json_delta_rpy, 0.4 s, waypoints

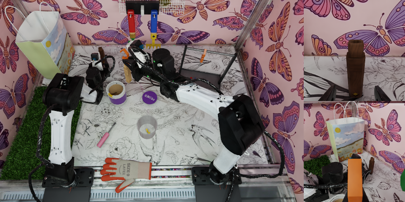R 399 64 276, 55 82 -16, 83 -56 -2, 10. L 576 226 69, 100 2 -9, 2 -100 0, 51. Camera -93 -21 849, 47 -2 -88, -2 -100 2

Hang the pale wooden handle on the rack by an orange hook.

{"right": {"position": {"x": 16.3, "y": -161.8, "z": -29.2}, "rotation": {"roll": 0.7, "pitch": -1.0, "yaw": -26.8}, "grip": 0.00}, "left": {"position": {"x": 0.0, "y": 0.0, "z": -0.2}}}
